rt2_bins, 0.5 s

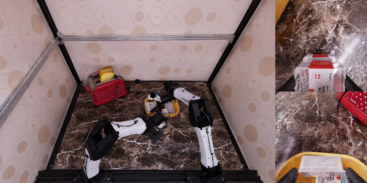R 441 -35 72, -9 82 -57, 99 12 1, 81. L 242 -48 55, 21 -30 -93, -82 -57 0, 68. Camera -123 64 895, 65 -1 -76, 0 -100 0

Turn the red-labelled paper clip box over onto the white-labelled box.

0 127 130 127 128 128 129 34 128 128 126 128 128 128 101
